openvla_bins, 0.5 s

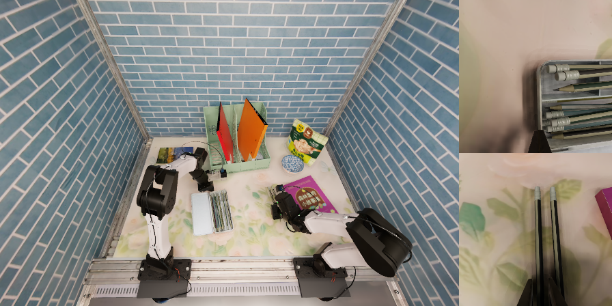R 227 256 918, -12 1 99, 98 -12 12, 15. L -88 183 945, 39 64 66, 18 65 -74, 0. Camera 885, 1 -64 -77

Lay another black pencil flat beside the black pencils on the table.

123 104 103 130 127 129 38 128 128 128 128 128 128 0
